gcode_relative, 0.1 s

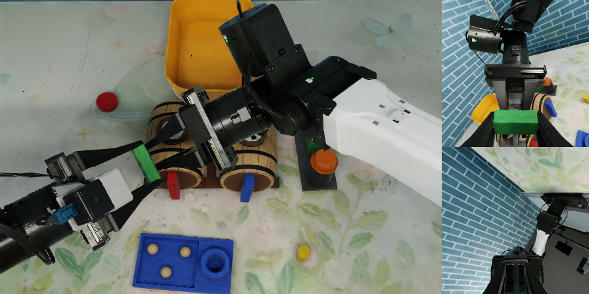R 258 88 234, -28 89 -36, -75 -44 -50, 21. L 227 93 271, 56 -82 -11, -74 -45 -49, 43. Camera 11 4 730, 46 0 -89, 0 -100 0

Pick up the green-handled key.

T1 G91 G1 X0.2 Y-0.1 Z-0.4 A0.0 B0.0 C0.0 S20.6
T2 G91 G1 X0.0 Y0.0 Z0.0 A0.0 B0.0 C0.0 S0.0
